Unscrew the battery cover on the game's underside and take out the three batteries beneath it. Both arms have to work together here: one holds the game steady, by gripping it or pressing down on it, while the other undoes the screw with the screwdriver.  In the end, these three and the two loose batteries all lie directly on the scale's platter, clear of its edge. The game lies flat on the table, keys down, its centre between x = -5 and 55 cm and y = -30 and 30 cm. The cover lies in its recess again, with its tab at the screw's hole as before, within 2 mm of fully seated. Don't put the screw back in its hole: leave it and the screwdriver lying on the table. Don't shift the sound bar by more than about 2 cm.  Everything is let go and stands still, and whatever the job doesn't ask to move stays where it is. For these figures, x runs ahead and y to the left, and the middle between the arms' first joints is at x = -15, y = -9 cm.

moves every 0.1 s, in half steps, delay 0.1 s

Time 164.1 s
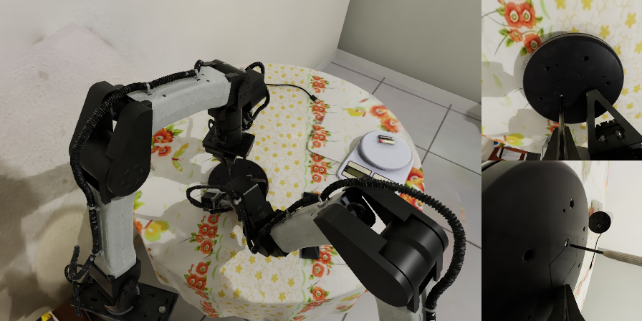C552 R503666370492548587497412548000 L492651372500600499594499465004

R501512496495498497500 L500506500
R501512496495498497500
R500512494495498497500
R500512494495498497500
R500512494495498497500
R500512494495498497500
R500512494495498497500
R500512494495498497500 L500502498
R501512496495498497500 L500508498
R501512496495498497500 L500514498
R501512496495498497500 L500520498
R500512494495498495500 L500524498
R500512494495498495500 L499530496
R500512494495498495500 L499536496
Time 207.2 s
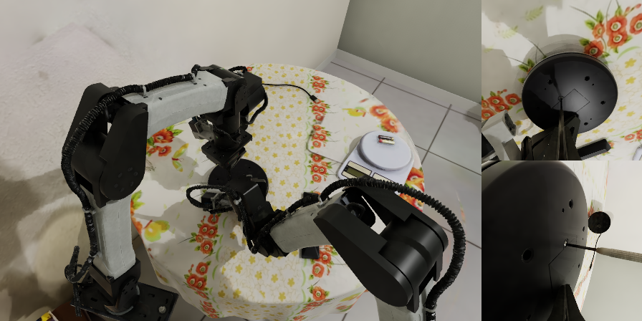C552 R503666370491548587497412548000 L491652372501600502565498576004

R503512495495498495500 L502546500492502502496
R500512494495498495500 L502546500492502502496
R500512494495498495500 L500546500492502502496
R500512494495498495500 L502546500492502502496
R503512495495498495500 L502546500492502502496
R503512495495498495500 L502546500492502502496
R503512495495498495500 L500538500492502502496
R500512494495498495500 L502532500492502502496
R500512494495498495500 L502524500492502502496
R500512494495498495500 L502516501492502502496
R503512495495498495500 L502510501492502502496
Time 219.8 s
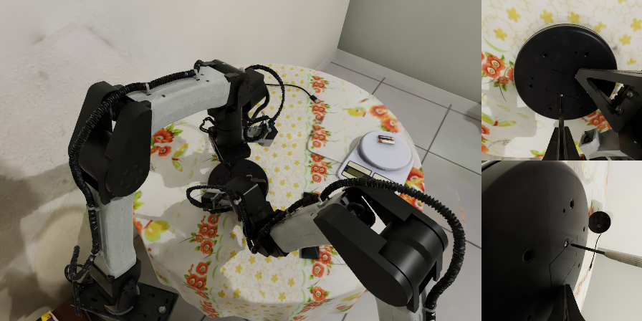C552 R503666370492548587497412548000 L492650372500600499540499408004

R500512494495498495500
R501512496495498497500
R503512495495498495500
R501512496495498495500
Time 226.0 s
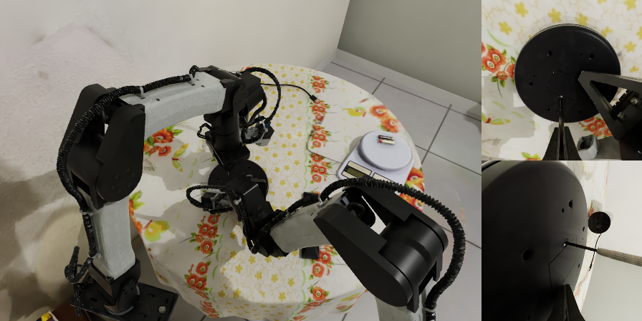C552 R503666370491548588497412548000 L491652371503600502550501413004

R500512494495498495500 L503588505493486504496
R500512494495498495500 L503588505493490506496
R503512495495498495500 L505588503493492506496
R503512495495498495500 L505590503493494504496
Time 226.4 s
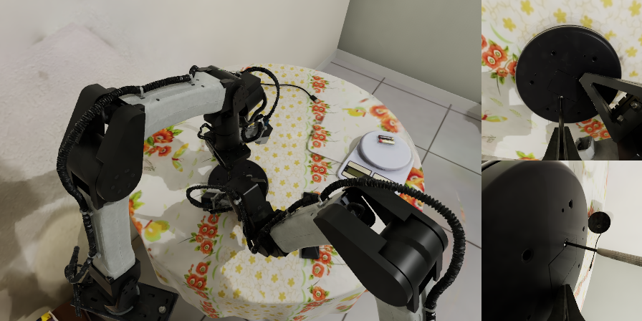C552 R503666370491548588497412548000 L492652371503600502554501416004

R503512495495498495500 L505590503493496504496
R500512494495498495500 L505592503493496504496
R500512494495498495500 L505592503493496506496
R500512494495498495500 L503592503493496506496
R503512495495498495500 L505590505493496506496
R503512495495498495500 L505592503493496504496
R503512495495498495500 L505592503491484504496
R500512494495498495500 L505592503491474504496
R500512494495498495500 L503592503491466504496
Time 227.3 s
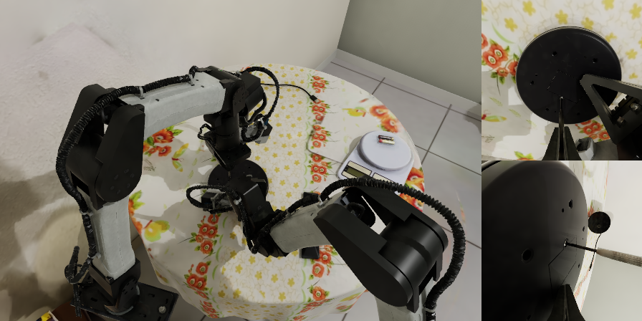C552 R503666370491548588497412548000 L492652371503600503557501418004

R500512494495498495500 L503592503491460506496
R503512495495498495500 L502592501491468506496
R503512495495498495500 L502594501491478506496
R503512495495498495500 L502594501491486506496
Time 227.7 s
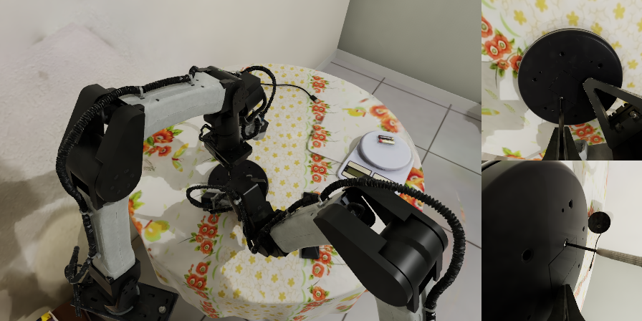C552 R503666370491548588497412548000 L492652371503600503568500427004

R500512494495498495500 L504594501491492504496
R500512494495498495500 L504594501491494504496
R500512494495498495500 L504596501491494504496
R503512495495498495500 L502596501491494506496
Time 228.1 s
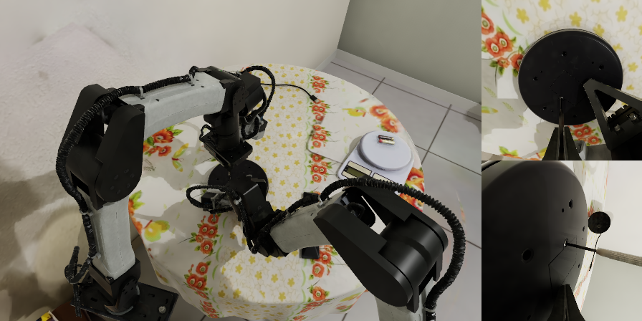C552 R503666370491548588497412548000 L492652372503600503569500428004

R503512495495498495500 L502596501491496506496
R502512493495498495500 L502596501491496506496
R500512494495498495500 L502596501491496506496
R500512494495498495500 L502596501491496506496
R503512495495498495500 L502596501491496504496
R503512495495498495500 L504596501491486504496
R503512495495498495500 L504596501491474504496
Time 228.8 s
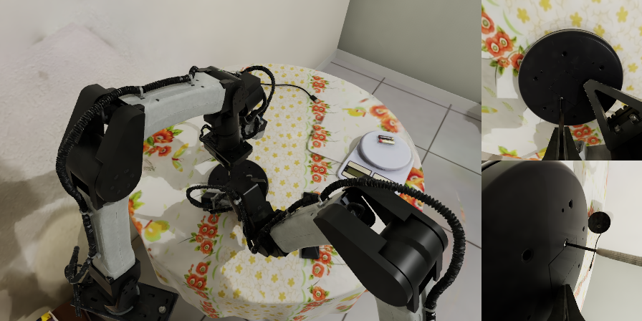C552 R503666370491548588497412548000 L492652372503600503570500429004

R500512494495498495500 L504596501491466504496
R500512494495498495500 L502594501491460504496
R500512494495498495500 L502594501491468506496
R503512495495498495500 L502594501491478506496
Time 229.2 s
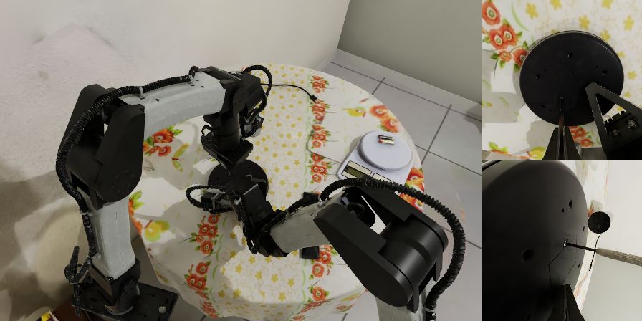C552 R503666370491548588497412548000 L492652372503600503580499440004

R503512495495498495500 L502594501491486506496
R503512495495498495500 L504594501491492504496
R500512494495498495500 L504594501491494504496
R500512494495498495500 L504596501491496504496
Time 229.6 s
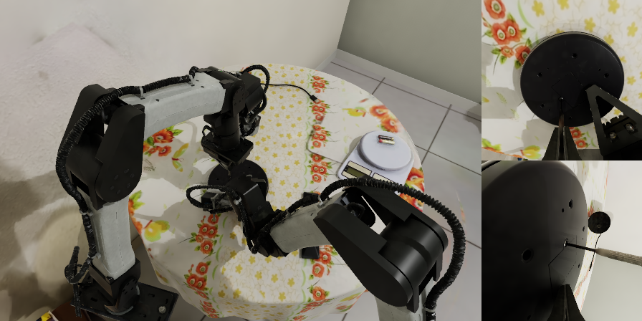C552 R503666370491548588497412548000 L492652372503600503582499443004

R500512494495498495500 L504596501491496504496
R503512495495498495500 L502596501491498506496
R503512495495498495500 L502594501491498506496
R503512495495498495500 L502594501491498506496
R500512494495498495500 L504596501491498504496
R500512494495498495500 L504596501491498504496
R500512494495498495500 L504596501489486505496
R503512495495498495500 L502596501489476505496
R503512495495498495500 L502596501489466505496
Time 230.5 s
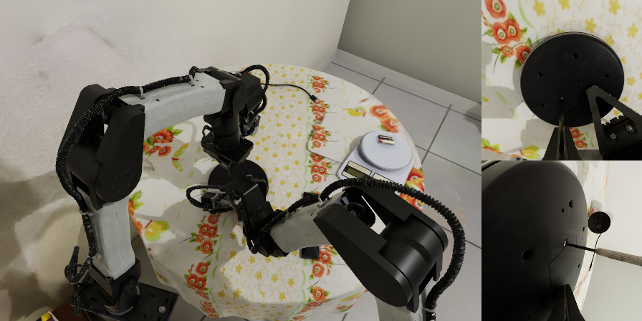C552 R503666370491548588497412548000 L492652372503600503583499445005

R503512495495498495500 L504596501489460505495
R500512494495498495500 L504596501491468506496
R500512494495498495500 L504596501491478506496
R500512494495498495500 L502594501491486504496
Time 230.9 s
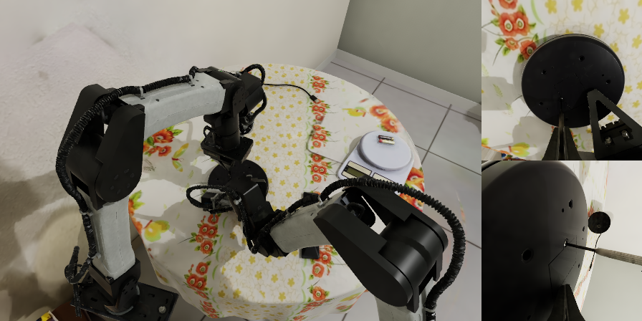C552 R503666370491548588497412548000 L492652372503600504590498457005

R503512495495498495500 L504594501489490505496
R503512495495498495500 L504594501489494505496
R503512495495498495500 L504594501491494504496
R500512494495498495500 L504596501491494506496
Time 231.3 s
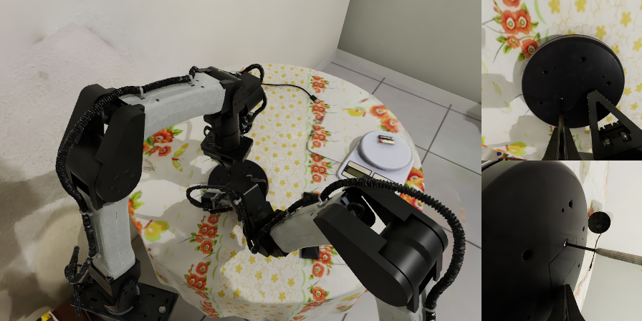C552 R503666370491548588497412548000 L492652372503600504591498459005

R500512494495498495500 L504596501491496506496
R500512494495498495500 L504596501489496507496
R503512495495498495500 L504596499489496505496
R503512495495498495500 L504596499489496505496
R503512495495498495500 L504598499489496505496
R500512494495498495500 L504598501489496507496
R500512494495498495500 L502598501489484507496
R500512494495498495500 L502598501489474505496
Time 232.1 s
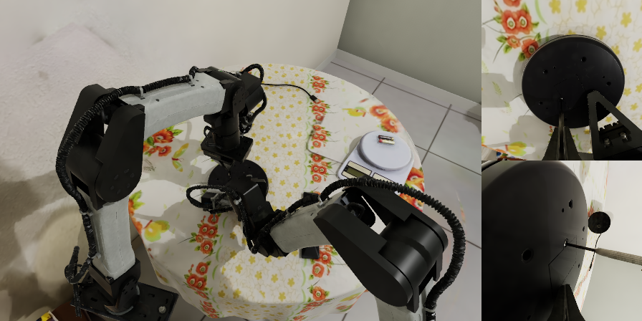C552 R503666370491548588497412548000 L492652372503600504592498460004

R503512495495498495500 L504598499489464505496
R503512495495498495500 L504598501489460505496
R503512495495498495500 L504598499489468505496
R500512494495498495500 L502596501489476505496
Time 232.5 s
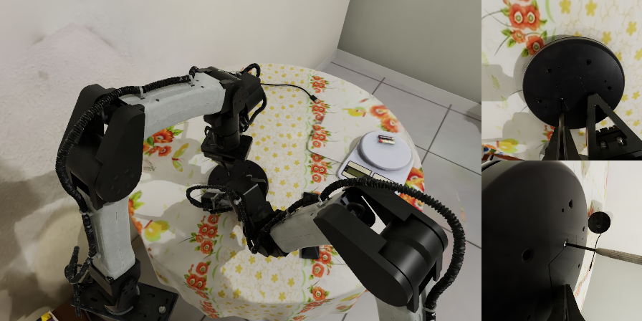C552 R503666370491548588497412548000 L491652372503600504596498471004

R500512494495498495500 L504596499489484505496
R500512494495498495500 L504596499489490505496
R503512495495498495500 L504596499489492505496
R503512495495498495500 L504596499489494505496
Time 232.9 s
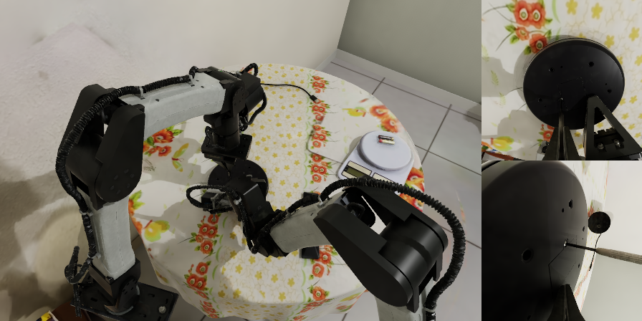C552 R503666370491548588497412548000 L491652372503600504597498477004

R503512495495498495500 L504598499489494505496
R500512494495498495500 L504598499489494505496
R500512494495498495500 L504598499489494505496
R500512494495498495500 L504598499489494505496
R503512495495498495500 L504598499489494505496
R503512495495498495500 L504598499489494505496
R503512495495498495500 L506598499489484505496
R500512494495498495500 L506598499489474505496
R500512494495498495500 L504598499489464505496
R500512494495498495500 L504598499489458505496
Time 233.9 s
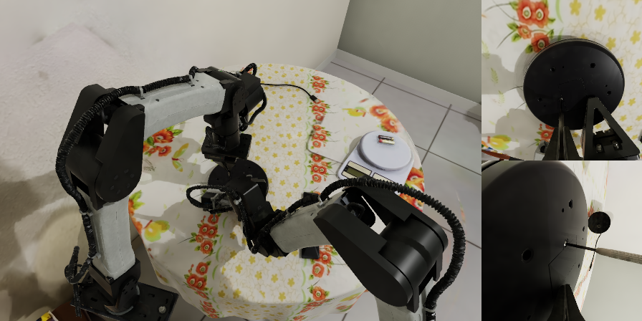C552 R503666370491548588497412548000 L491652372503600504599497484004

R503512495495498495500 L504598499489466505496
R503512495495498495500 L504596499489476505496
R503512495495498495500 L504596499489484505496
R500512494495498495500 L504594499489488505496
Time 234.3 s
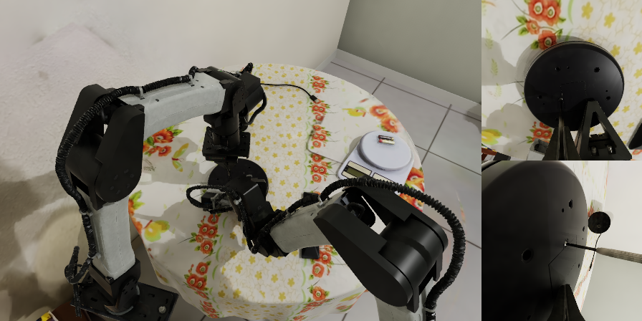C552 R503666370491548588497412548000 L491652372503600504600497494004

R500512494495498495500 L504594499489492505496
R500512494495498495500 L504592499489492505496
R503512495495498495500 L504592499489494505496
R503512495495498495500 L504590499489494505496
R503512495495498495500 L504590499489494505496
R500512494495498495500 L504590499489494505496
R500512494495498495500 L504590499489494505496
R500512494495498495500 L504590499489494505496
R503512495495498495500 L506590499489500505496
R503512495495498495500 L506590499489506505496
R503512495495498495500 L504590499489506505496
R500512494495498495500 L504590499489504505496
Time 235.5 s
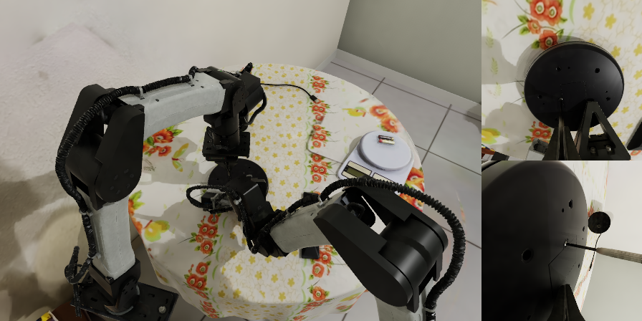C552 R503666370491548588497412548000 L491652372503600504600497495004

R500512494495498495500 L504590499489502505496
R500512494495498495500 L506592499489502505496
R503512495495498495500 L500500500500500500496
R503512495495498495500
R503512495495498495500 L497510497
R500512494495498495500 L500510498
R500512494495498495500 L500508498
R500512494495498495500 L501506498
R503512495495498495500 L501504498
R503512495495498495500 L501502498
R503512495495498495500
R500512494495498495500
R500512494495498495500
R502512493495498495500
R503512495495498495500
R503512495495498495500
R500512494495498495500
R500512494495498495500
R500512494495498495500
R503512495495498495500
R503512495495498495500 L500500498
R503512495495498495500 L500498498
R500512494495498495500 L500496498
R500512494495498495500 L500494498
R500512494495498495500 L500492498
R503512495495498495500 L501490498
R503512495495498495500 L501490498
R503512495495498495500 L501488498
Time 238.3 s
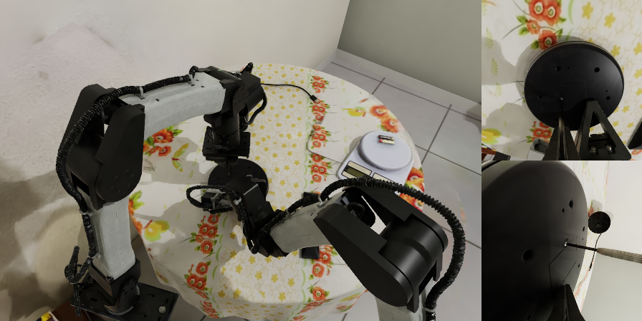C552 R503666370491548588497412548000 L491652372503600504600497494004

R500512494495498495500 L500488498
R500512494495498495500 L500488498
R500512494495498495500 L500488498
R503512495495498495500 L499488496
R503512495495498495500 L500490498
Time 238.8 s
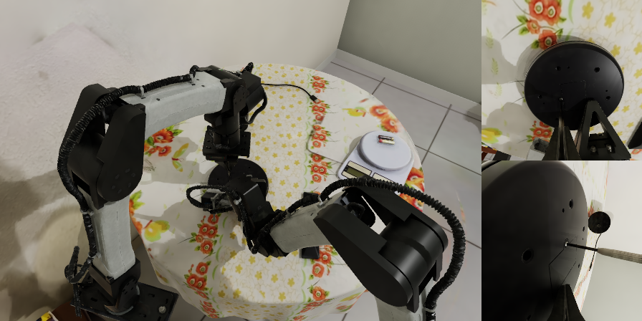C552 R503666370491548588497412548000 L491651372503600504600498494004

R503512495495498495500 L499492496
R500512494495498495500 L499494496
R500512494495498495500 L499496496
R500512494495498495500 L500498498
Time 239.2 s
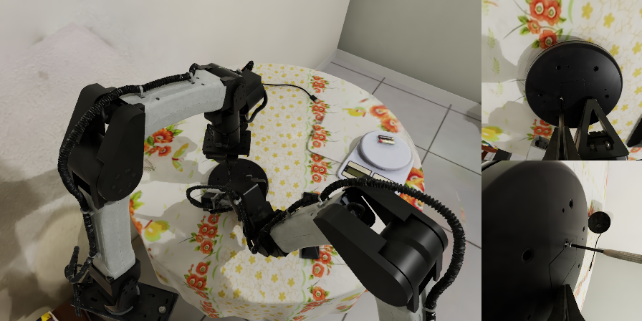C552 R503666370491548588497412548000 L491650372502600503600498494004

R503512495495498495500
R503512495495498495500
R503512495495498495500
R500512494495498495500
R500512494495498495500 L500496498
R500512494495498495500 L500494498
R503512495495498495500 L500492498
R503512495495498495500 L500490500
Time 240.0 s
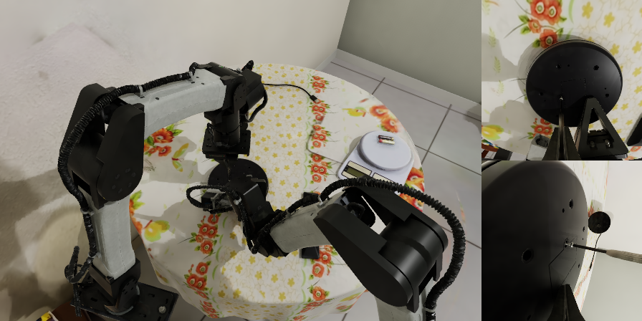C552 R503666370491548588497412548000 L491650372502600503600498494004

R503512495495498495500 L500486502
R500512494495498495500 L503480505
R500512494495498495500 L504474507
R500512494495498495500 L506470509
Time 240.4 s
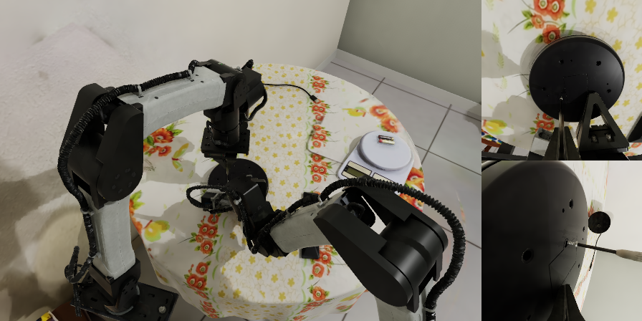C552 R503666370491548588497412548000 L490648371501600501600499494004

R503512495495498495500 L504478507
R503512495495498495500 L506486507
R503512495495498495500 L503494505
R500512494495498495500 L506494507
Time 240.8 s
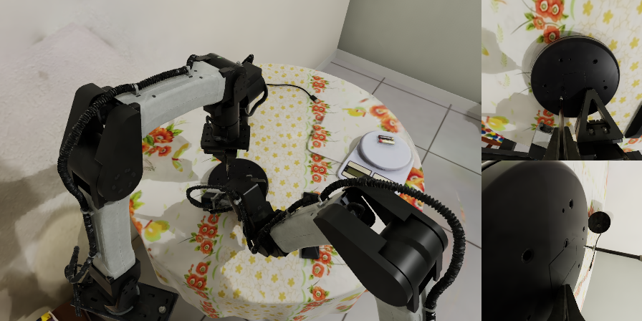C552 R503666370491548588497412548000 L490646371501600501600499494004

R500512494495498495500 L506494509
R500512494495498495500 L506494509505500497496
R503512495495498495500 L506494509505500497496
R503512495495498495500 L506494509505500497496
R503512495495498495500 L506496509505500497496
R500512494495498495500 L506496509
R500512494495498495500 L506496507
R500512494495498495500 L504496507
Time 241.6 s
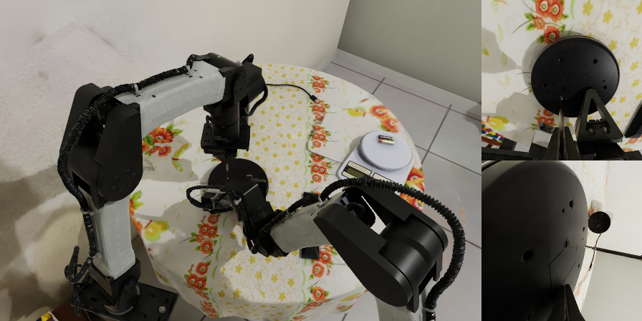C552 R503666370491548588497412548000 L491645371501600502600499494004

R503512495495498495500 L503496505
R503512495495498495500 L503496503
R503512495495498495500 L500496502
R500512494495498495500
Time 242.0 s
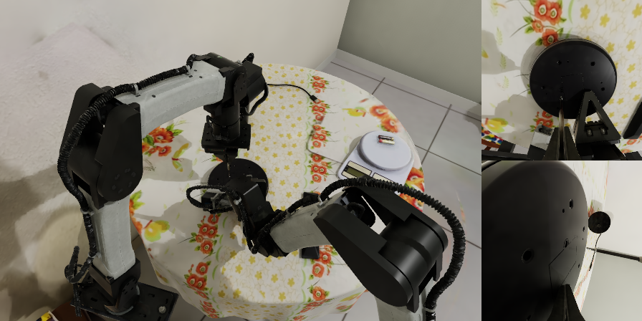C552 R503666370491548588497412548000 L491645372502600503600498494004

R500512494495498495500
R500512494495498495500
R516494496493498498500
R527474499493496498500
R533468500484492504514
R542460504478488510506
R543462508471484518505
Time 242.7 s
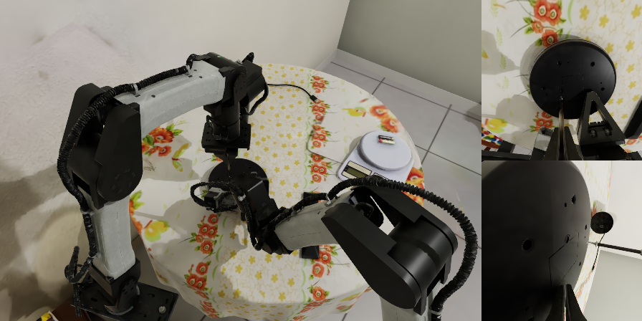C552 R505665370488552585497415552005 L491645372502600503600498494004

R539468507467480523500
R525460508467476531505
R517456508466474536500
R511452512466474537500
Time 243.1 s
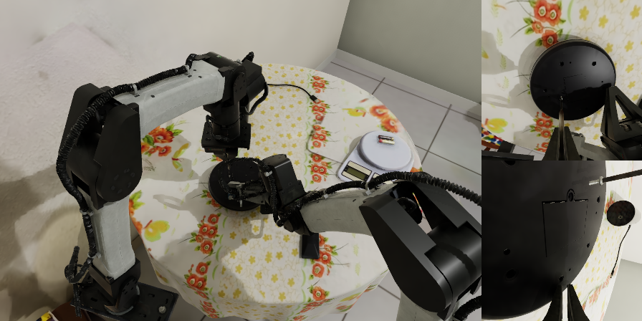C552 R514666372478566572500426568006 L491645372502600503600498494004

R511450510464474538500
R509448510466472537506 L504478499499500496496
R503442512469470539506 L511454501499498494496
R498438517473468540506 L564442525504494460496
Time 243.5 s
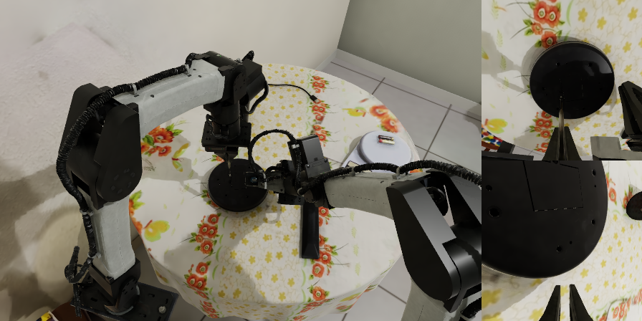C552 R521667373463576553505445584011 L492643373504600505600497494004

R500444516471468540500 L612448544506488426496
R503448514471468540500 L620468552505488412496
R507448511471468540500 L618474565507486407496
R502444467456460546506 L587500556502488419496
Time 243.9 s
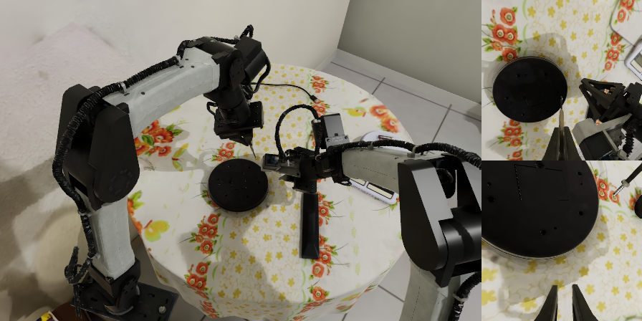C552 R525665376445577532506465593015 L505635378533594510594467496004

R499442424439452553506 L570520546500490428496
R503432413435454552505 L547550538495490448496
R508422418433462552500 L529572534495488462496
R520428464449476542500 L537574534496494476496
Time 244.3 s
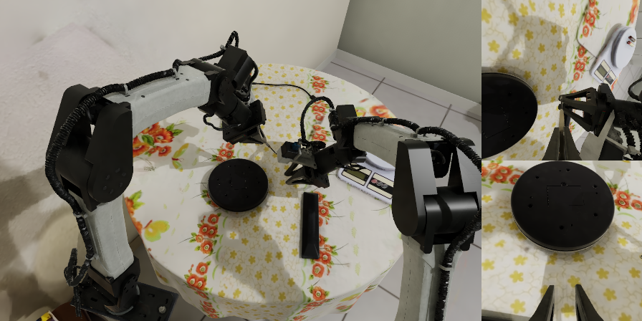C552 R528664371428569499494494600021 L512640383558581511581442503004

R528434505463486534500 L547582531496498484496
R532458570495494522500 L538590519492500492496
R533478613520500515500 L520598499487500499496
R514492587523500511500 L509590485486502501496
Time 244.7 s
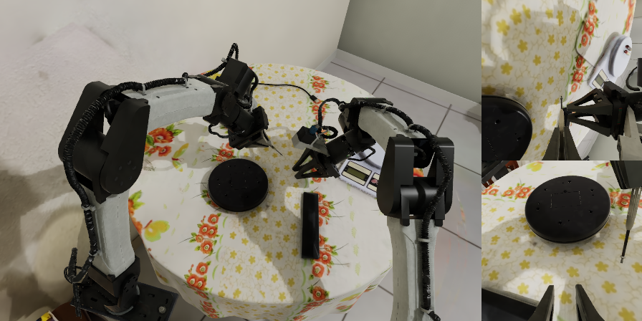C552 R534663378420559485488508599022 L516649388562577513577437505004

R497500544515498509500 L506582482486502501496
R478502503504498509500 L507566486488502501496
R470504503508498508500 L507554486489502499496
R470494505510498508500 L507546488491502498496
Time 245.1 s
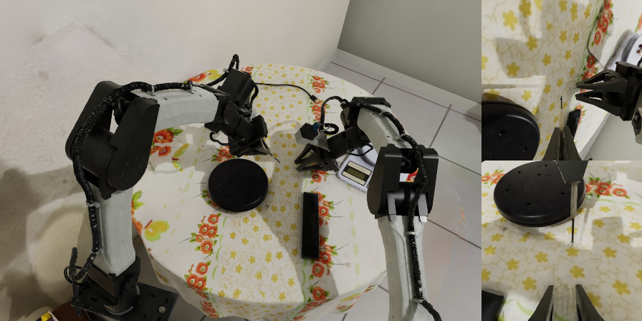C552 R535671385419558487489506599022 L516654387561578511578438507004

R473472515516498506500 L507544486491502498496
R481458521519498503500 L507544486490500501496
R484458518515498502500 L507544486490500501496
R487458516515498502500 L505538488490502501496
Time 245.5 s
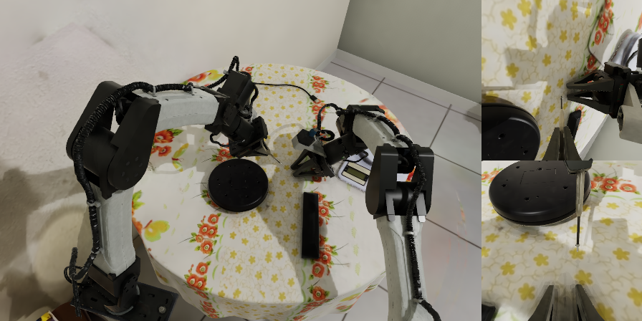C552 R534673385418556488489505599022 L516657387562578510578438508004

R487458516515498502500 L504526491494500500496
R489458515513500503500 L503508497
R493460514513500503500
R497460513511500501500 L502496501
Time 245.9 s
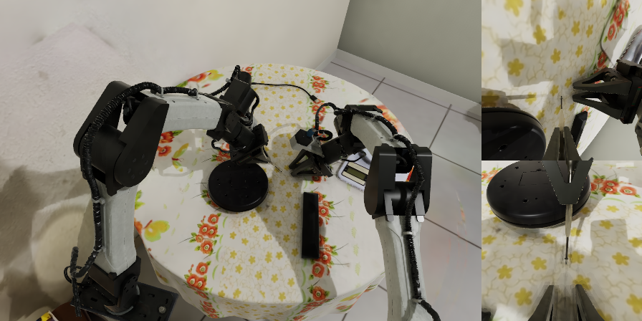C552 R532673385418556488488504599022 L516661385562578507578438509004

R501466510509500502500 L500496502
R500478506
R500490500
R501498498
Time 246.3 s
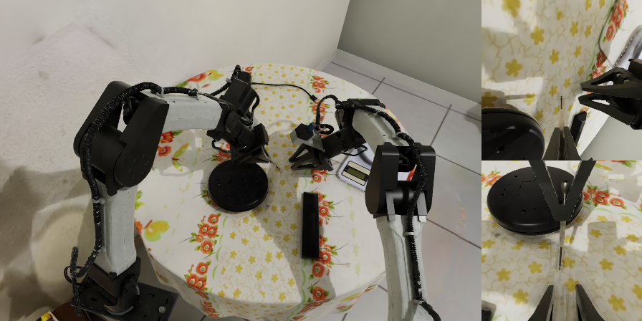C552 R532668387418557491488499599022 L517660385562578507578438509004

hold
hold
R501502496
R501502496
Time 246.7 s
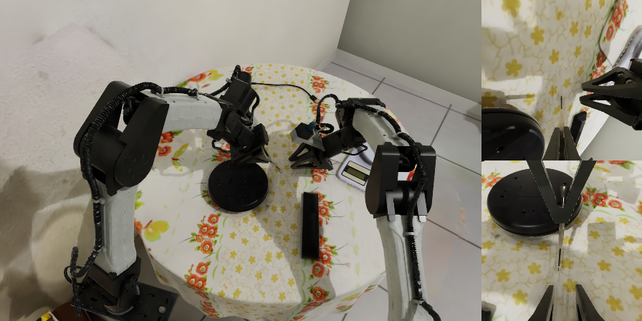C552 R532668388418556491488498599022 L517660385562578507578438509004

R501504496
R501504496
R501504498
R501504498
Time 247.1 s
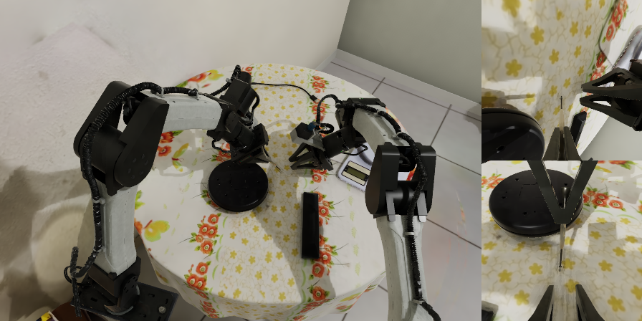C552 R532668387418556490488499599022 L517660385562578507578438509004

R501504498
hold
R501504498
hold
R488514495 L500500500
R478520493
R478518495 L500502500
R472512505
R472504511508502500500
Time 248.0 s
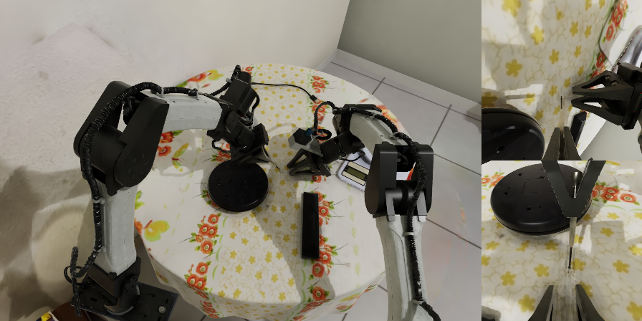C552 R530672384418556487487503599022 L517660385562578507578438509004

R474502513508502500500
R476502512508502500500
R478502512508502500500
R478502510506502500500
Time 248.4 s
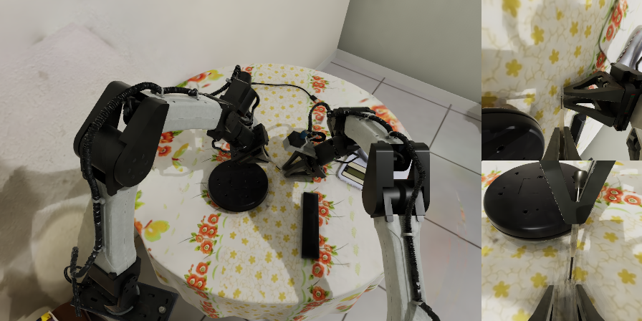C552 R527673384418556488487502599022 L517660385562578507578438509004

R478502510506502500500
R480502511
R484502510 L502500500
R488502509
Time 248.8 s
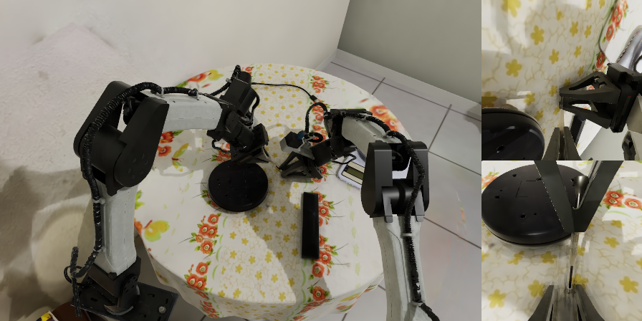C552 R526673384417555489487501599022 L517660385562578507578438509004

R492502508
R491500506
R491502506
R493502506
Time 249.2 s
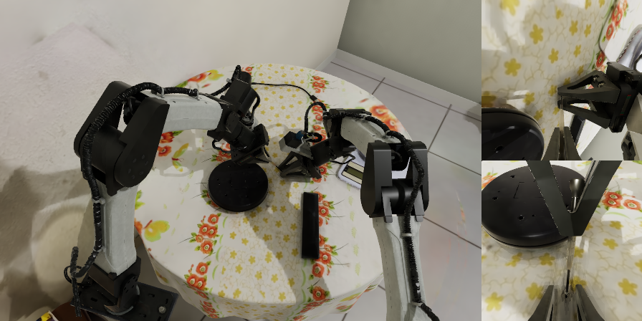C552 R525673385417555490488501599022 L517660385562578507578438509004

R495502505503500497483
R499502504501500498483
R502502501501500498493
R504502501
